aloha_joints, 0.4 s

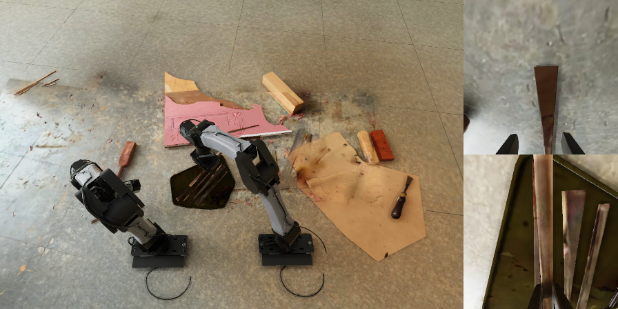R joints 45 125 103 -68 1 85, 299 69 64, 0 0 -100, -65 -76 0, 10. L joints 48 89 49 -51 1 112, 155 412 41, -1 0 -100, -89 -45 1, 39. Camera -188 -6 980, 51 -3 -86, -2 -100 2
[0.844, 1.545, 0.863, -0.885, 0.010, 1.948, 0.42, 0.782, 2.179, 1.804, -1.180, 0.010, 1.480, 0.11]

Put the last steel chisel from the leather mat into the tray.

[0.844, 1.545, 0.863, -0.885, 0.010, 1.948, 0.43, 0.890, 2.362, 2.035, -1.235, 0.018, 1.704, 0.00]
